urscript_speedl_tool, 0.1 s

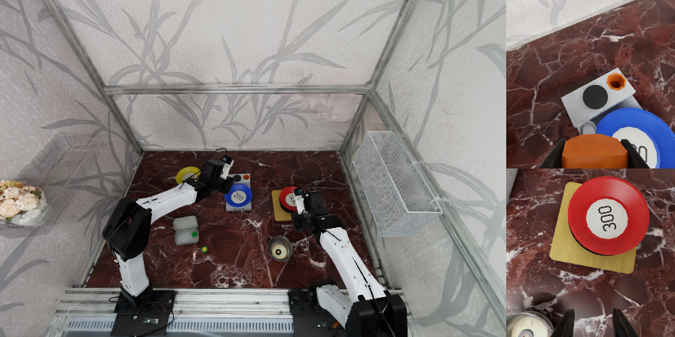R 179 781 379, -7 85 52, 97 -6 24, 36. L -120 783 563, 31 69 66, 89 3 -45, 45. Camera 905, -1 78 63, 100 1 0

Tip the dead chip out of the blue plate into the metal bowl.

speedl(in_tool([0.007, -0.040, 0.016, 0.05, 0.03, 0.24]), a=5) # right
rq_move(156) # right
speedl(in_tool([-0.038, -0.056, -0.065, 0.10, -0.09, -0.10]), a=5) # left
rq_move(255) # left
